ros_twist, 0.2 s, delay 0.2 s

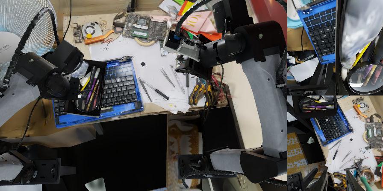R 268 -168 295, 15 50 -85, 97 -25 3, 32. L 233 164 150, 13 -1 -99, -8 -100 0, 2. Camera -5 -8 875, 30 -9 -95, -3 -100 9

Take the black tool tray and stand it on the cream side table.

right_twist: {linear: {x: -0.024, y: 0.087, z: -0.062}, angular: {x: 0.04, y: -0.04, z: 0.67}}
right_gripper: {position: 0.031}
left_twist: {linear: {x: 0.035, y: -0.047, z: -0.001}, angular: {x: 0.02, y: 0.00, z: -0.69}}
left_gripper: {position: 0.000}
